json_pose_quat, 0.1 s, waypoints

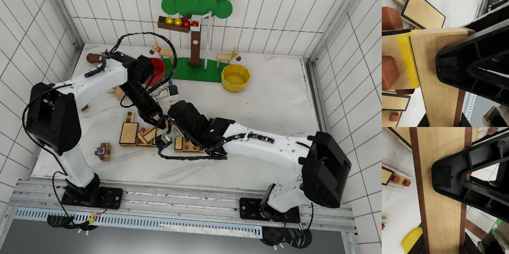R 258 24 184, 70 39 -60, 34 55 76, 32. L 227 80 164, -36 -56 -75, -73 -33 60, 23. Camera -147 -41 847, 48 3 -88, 7 -100 1
{"right": {"position": [0.258, 0.024, 0.184], "rotation": [0.288, 0.323, 0.833, 0.344], "gripper": 0.032}, "left": {"position": [0.227, 0.080, 0.164], "rotation": [0.354, 0.817, -0.455, -0.024], "gripper": 0.023}}

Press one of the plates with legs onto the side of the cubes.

{"right": {"position": [0.258, 0.024, 0.183], "rotation": [0.285, 0.323, 0.834, 0.344], "gripper": 0.053}, "left": {"position": [0.229, 0.080, 0.164], "rotation": [0.354, 0.817, -0.454, -0.025], "gripper": 0.000}}
